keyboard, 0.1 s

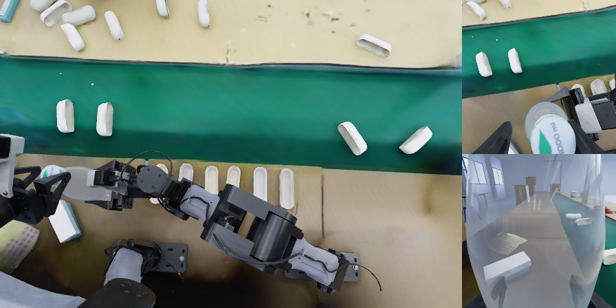R -334 581 79, -100 -1 -1, -1 2 100, 67. L -345 449 84, 15 73 67, 98 -1 -21, 60. Camera 702, 0 96 27, 100 0 0

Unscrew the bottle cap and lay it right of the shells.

R> x11
